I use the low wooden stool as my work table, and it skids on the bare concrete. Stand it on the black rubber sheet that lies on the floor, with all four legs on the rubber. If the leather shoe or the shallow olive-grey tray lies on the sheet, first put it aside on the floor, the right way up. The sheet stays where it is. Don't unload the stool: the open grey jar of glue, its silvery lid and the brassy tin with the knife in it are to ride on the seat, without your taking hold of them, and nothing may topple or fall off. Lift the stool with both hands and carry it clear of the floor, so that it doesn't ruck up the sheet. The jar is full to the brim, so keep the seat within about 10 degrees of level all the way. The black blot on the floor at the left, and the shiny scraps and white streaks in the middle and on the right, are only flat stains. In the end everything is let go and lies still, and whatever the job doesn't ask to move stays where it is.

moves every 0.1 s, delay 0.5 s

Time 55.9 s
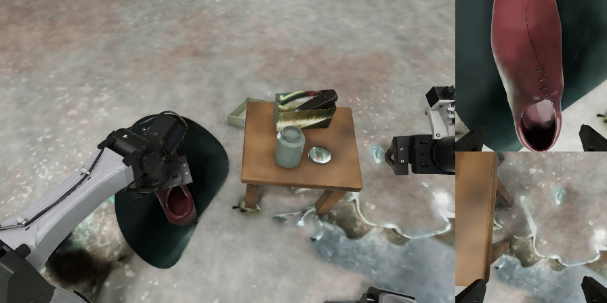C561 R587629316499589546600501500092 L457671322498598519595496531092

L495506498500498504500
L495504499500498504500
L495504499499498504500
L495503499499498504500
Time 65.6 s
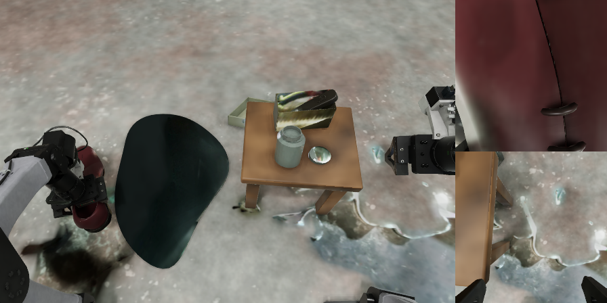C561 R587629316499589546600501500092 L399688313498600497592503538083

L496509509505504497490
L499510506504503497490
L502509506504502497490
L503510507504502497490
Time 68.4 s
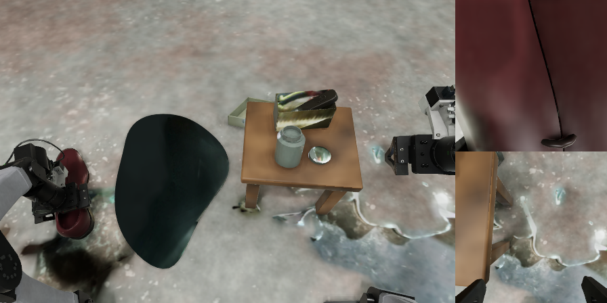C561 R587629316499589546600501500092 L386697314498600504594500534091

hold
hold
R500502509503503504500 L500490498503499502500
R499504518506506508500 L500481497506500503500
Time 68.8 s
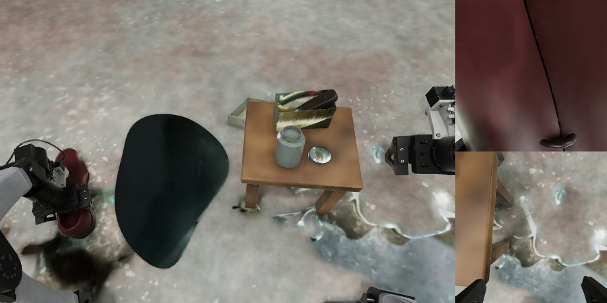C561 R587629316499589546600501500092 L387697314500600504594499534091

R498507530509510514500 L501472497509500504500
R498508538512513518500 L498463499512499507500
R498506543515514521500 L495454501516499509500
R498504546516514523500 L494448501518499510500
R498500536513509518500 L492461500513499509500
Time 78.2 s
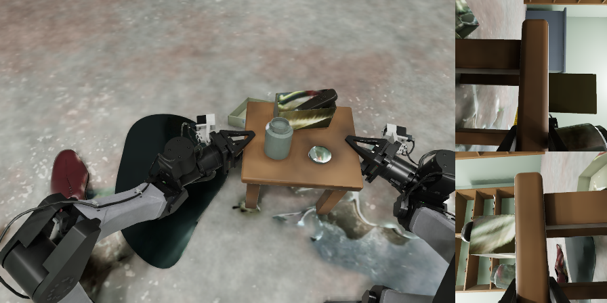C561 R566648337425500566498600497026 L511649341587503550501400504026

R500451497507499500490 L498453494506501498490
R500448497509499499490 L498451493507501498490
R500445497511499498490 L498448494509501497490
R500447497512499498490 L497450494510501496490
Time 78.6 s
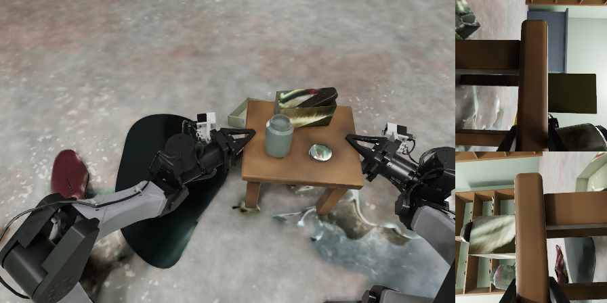C561 R566647338426502567498600494026 L511648342587505550502400506026

R500448496514499498490 L497452493512501496490
R500449496515499497490 L497453493513501495490
R500448496516499497490 L497452493513502495490
R500448496516499497490 L497453493513502495490
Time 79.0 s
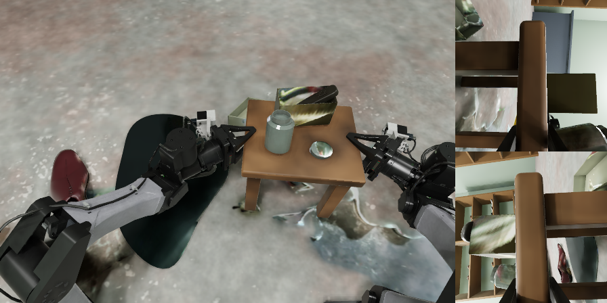C561 R566646338426505567496599488026 L511646343586509550505401510026

R500449497516499497490 L498453493513502495490
R500451497516499498490 L499455492513502496490
R500459498514498498490 L499462493511502496490
R500474498510499499490 L500475495508501497490
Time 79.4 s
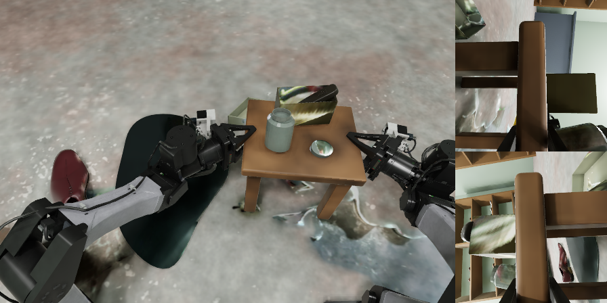C561 R566646338426506567496599487026 L511646343586510550505401512026

R501489500505500499490 L501489497504501499490
R502499501 L502499499
R502502501 L502501499
R502502501 L502502499
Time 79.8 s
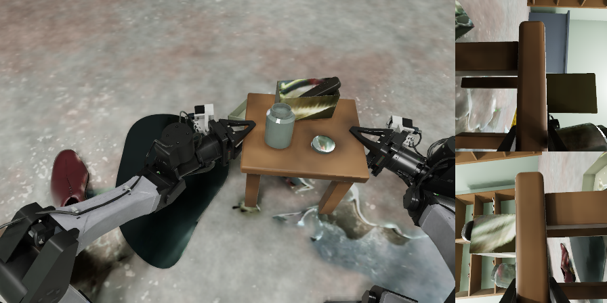C561 R565636337425501566497600496026 L510637342586504551502400504026

R502502501 L502501499
R502502501 L502501499
R502502501 L502502499
R502503501 L502502499
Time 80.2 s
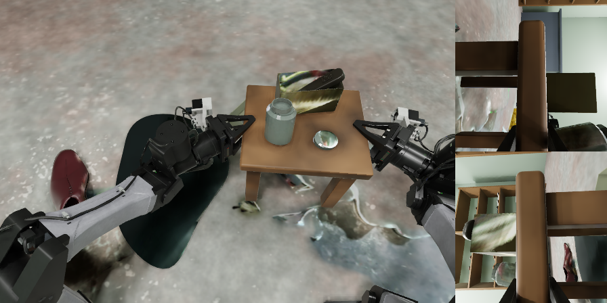C561 R565632337424499565498600499026 L510634342586501550501400501026

R502502501 L501502499
R502503501 L501502500
R501503501 L501502500
R495502502 L495502500
R489503502 L489502500
R479503503501499499490 L479502501
R471503505 L471502500
R460503506 L460502499500500500490
R455503505500499500490 L454501497
R452503505 L452501496499499500490
R452503505 L451500496
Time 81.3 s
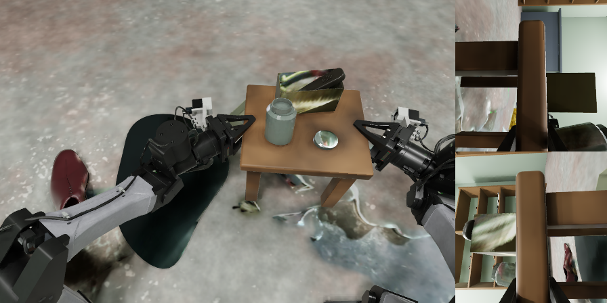C561 R564632337424499565498600500026 L509634342586501550501400500026

R466503504 L466499496
R467503505501500499490 L466499497
R463503506 L462498498500499499490
R467502506 L467498496
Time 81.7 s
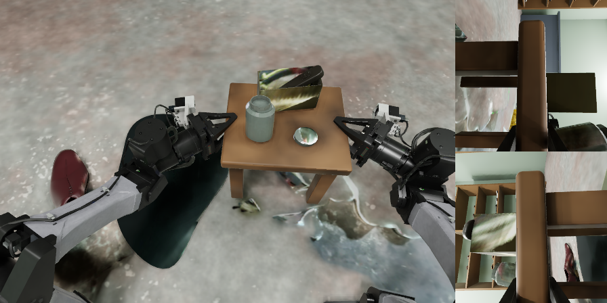C561 R551632340423499564498600499026 L496634344586501551501400501026

R462500507503498499490 L462495496
R460495508505498499490 L460490497504498499490
R463492507506498499490 L463486496505498499490
R459491507507498499490 L459485495505498499490
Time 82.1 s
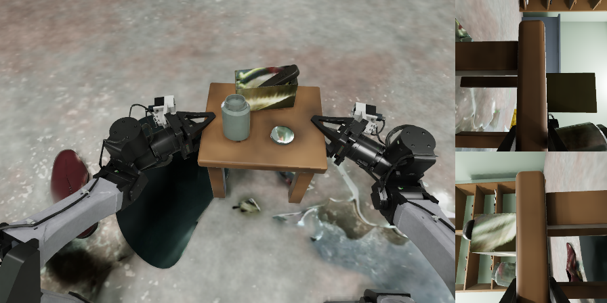C561 R541633341423500564498600498026 L486635345586502551501400502026

R458491506507498499490 L458483496506498499490
R461491506507499499490 L461484496506499499490
R458492506507499499490 L458484496506499499490
R457493506507498499490 L457484495506499499490
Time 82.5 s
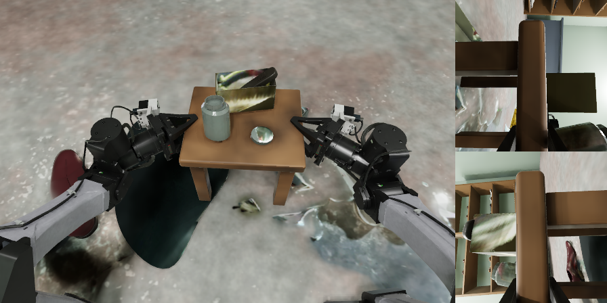C561 R529636343422503563498600494026 L474638346585504552500400506026

R461493506507498499490 L461483495506498499490
R459493506508498499490 L459483495506498499490
R457493505508498499490 L458482495507498500490
R461493505508498499490 L462481495507499500490
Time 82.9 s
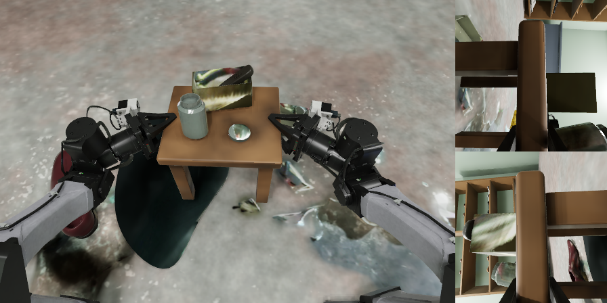C561 R518636345422503562499600493026 L463638347584504553500400507026

R459493505508499499490 L459481495507499500490
R457494505508499499490 L458481496507499500490
R461494504508499499490 L463482497506499500490
R460496506507500499490 L461482499506500500490
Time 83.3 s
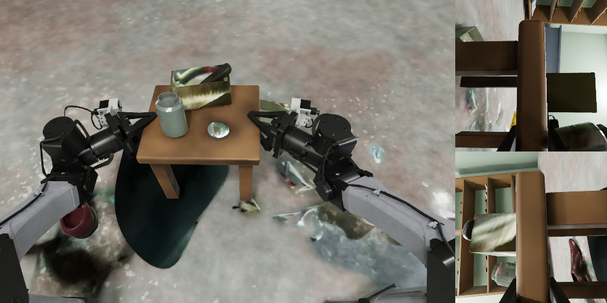C561 R506636347420504560500600493026 L451638348583503555499400507026

R459497506507500499490 L460483501506500500490
R463498506506500499490 L465484503505501500490
R465504507506501499490 L465490503504500499490
R466510506505501498490 L467495503503501499490
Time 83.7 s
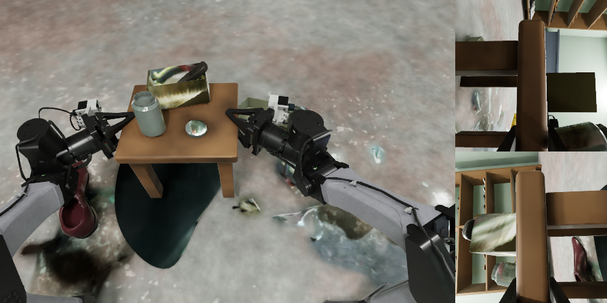C561 R493635349419503558500600494026 L438638348582502557499400506026

R472517504504501498490 L474502503
R481522504504502498490 L482507503
R490525502504502499490 L491509501
R493526501504501499490 L494509501
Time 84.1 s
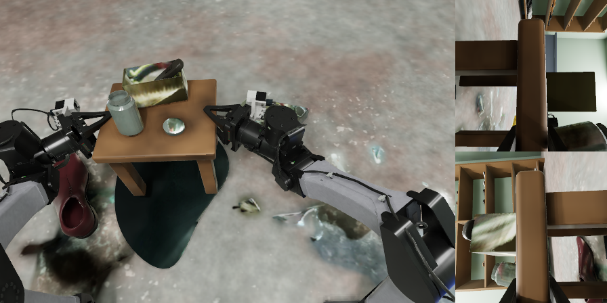C561 R482634350417502556500600496026 L427637348581501558499400503026

R494523499503501498490 L496507499
R496525498502501498490 L497510498
R497527497 L497512497
R497527497 L497512497
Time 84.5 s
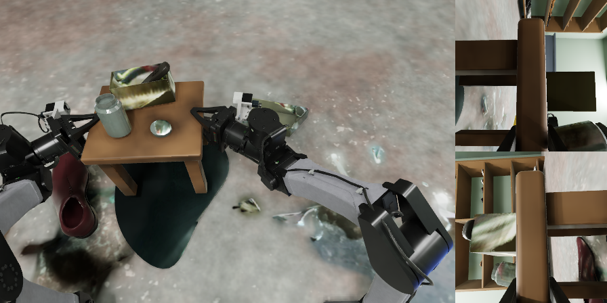C561 R476638351417501556500600497026 L421640349582500558498400502026

R497529497 L497514497
R497529496 L498514497
R497528496500502497490 L498513497
R497528497500502497490 L497514498
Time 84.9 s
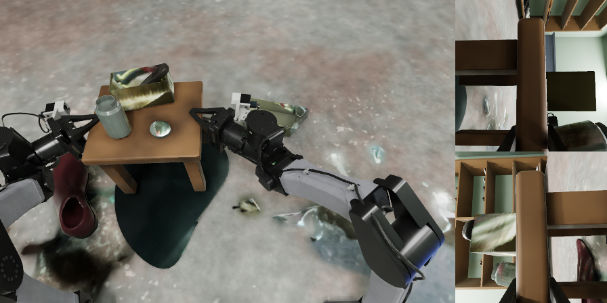C561 R476640352417499556499600500026 L421642350582499558499400499026

R497529497500502497490 L497514498
R498527497500502497490 L497513498
R497525496500502497490 L497511497
R497523496500502497490 L497508497
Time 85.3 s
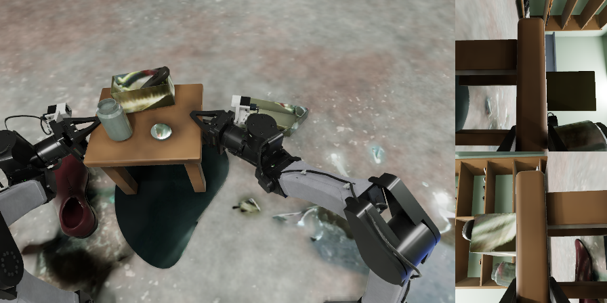C561 R476642352417499556499600501026 L421644350582498558499400499026

R498521496 L497507497
R498521497500502497490 L497507497
R498522497500502497490 L497507497
R499520499499502497490 L498506498497499498490
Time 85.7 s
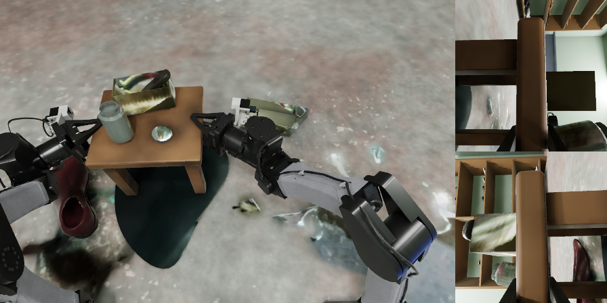C561 R476644352417499556499600500026 L421646350582498558499400499026

R500517501499502497490 L499504499497499498490
R500516501498502497490 L499504500497499498490
R499516502498502497490 L498504500496499498490
R499515502498502497490 L498504501496499498490
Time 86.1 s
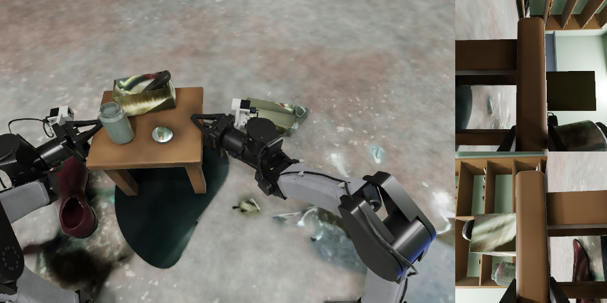C561 R476645352417498556499600501026 L421647350582498557499400498026

R499515502498502496490 L498504501496499498490
R499514501498502496490 L498504501496499498490
R499514501498501496490 L498504501496499498490
R499513500498500496490 L498504501496499498490
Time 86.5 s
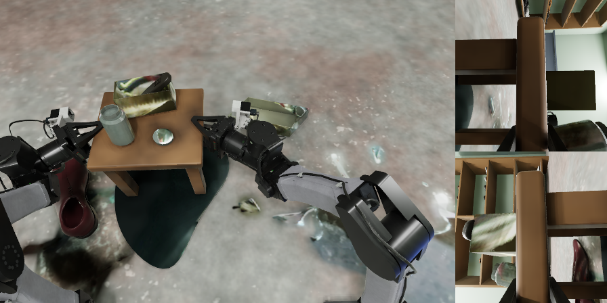C561 R476645351417497556498600502026 L421647349582498557500400496026

R499513499498499496490 L498504501496499498490
R499512498498499496490 L498504501496499498490
R499512498498499496490 L498504501496499498490
R499512498498498496490 L498504501496499498490
